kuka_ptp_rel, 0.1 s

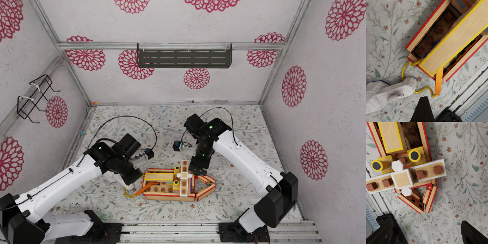R joints 38 89 89 -83 -5 -35, 216 -118 204, 5 14 -99, 96 -29 1, 91. L joints -39 73 64 -67 4 13, 185 136 159, 15 -20 -97, -80 -61 0, 0. Camera -130 -65 890, 63 1 -77, 0 -100 -1

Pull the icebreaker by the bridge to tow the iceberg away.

R: PTP_REL {A1 2.06, A2 1.57, A3 0.94, A4 -0.11, A5 0.34, A6 -0.11}
R: GRIP(91.8)
L: PTP_REL {A1 2.04, A2 -0.97, A3 -0.11, A4 -0.01, A5 0.02, A6 -0.04}
